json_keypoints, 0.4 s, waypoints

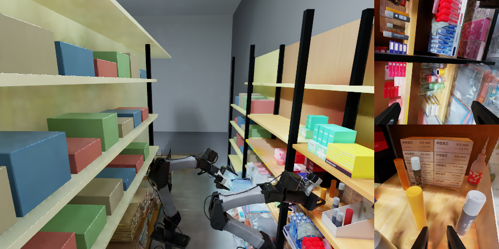R 121 -456 57, 49 -84 -22, -86 -51 2, 25. L 224 -53 15, 7 -90 -43, -31 39 -87, 92. Camera -841 -213 574, 91 37 -21, 38 -93 0
{"right": {"points": [61.8, -354.5, 83.3, 140.2, -444.1, 56.3, 101.3, -467.0, 57.0]}, "left": {"points": [215.6, 55.4, 65.8, 206.5, -31.1, -34.0, 241.0, -74.5, 63.1]}}

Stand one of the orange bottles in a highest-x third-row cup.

{"right": {"points": [57.2, -355.1, 98.2, 153.4, -429.2, 86.6, 120.4, -458.9, 87.5]}, "left": {"points": [215.4, 55.3, 65.8, 206.3, -31.2, -33.9, 240.8, -74.5, 63.0]}}
